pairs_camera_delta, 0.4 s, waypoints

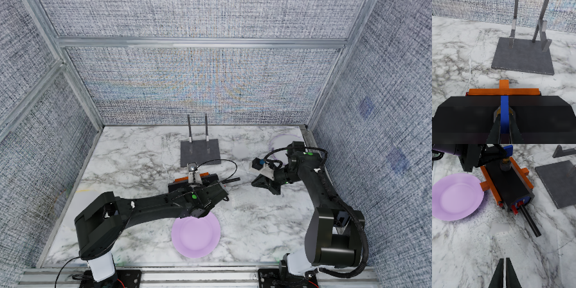R 145 147 816, -74 32 59, 18 -75 64, 5. L -88 147 863, -22 -32 92, 97 -19 16, 8. Camera 887, 1 -65 -76

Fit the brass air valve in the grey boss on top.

R: position x=+0 y=+0 z=+0 rotation rx=-0.2 ry=-0.4 rz=-0.1 grip=-1 | L: position x=+0 y=+8 z=+9 rotation rx=-0.3 ry=+0.1 rz=+0.0 grip=-8
